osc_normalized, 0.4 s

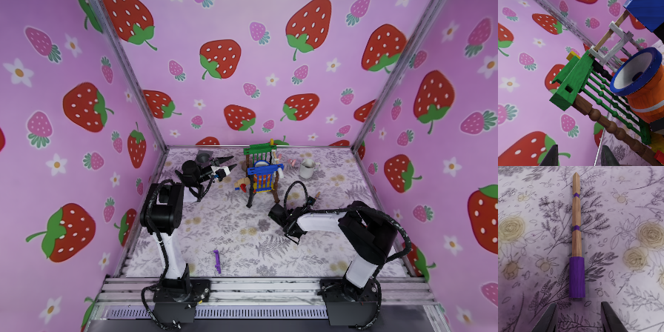R 282 -182 37, 57 -46 -68, -63 -77 -1, 35. L 453 131 220, 44 -89 10, -50 -34 -79, 34. Camera -124 55 882, 64 0 -77, 0 -100 -1

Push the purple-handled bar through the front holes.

[0.057, -0.038, -0.065, -0.016, 0.001, -0.004, 0.24, 0.001, 0.000, 0.003, 0.000, 0.000, 0.000, 0.27]
